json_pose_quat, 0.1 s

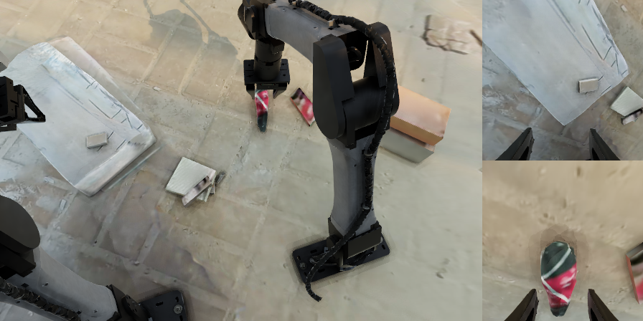R 403 -186 46, -5 0 -100, -27 -96 1, 49. L 377 288 204, 14 -21 -97, -12 -97 19, 55. Camera -2 15 697, 36 -13 -92, -31 -95 2
{"right": {"position": [0.403, -0.186, 0.046], "rotation": [0.003, 0.990, -0.137, -0.023], "gripper": 0.049}, "left": {"position": [0.377, 0.288, 0.204], "rotation": [0.101, 0.991, -0.051, 0.075], "gripper": 0.055}}

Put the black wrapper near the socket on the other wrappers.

{"right": {"position": [0.405, -0.188, 0.062], "rotation": [0.000, 0.989, -0.145, -0.006], "gripper": 0.050}}
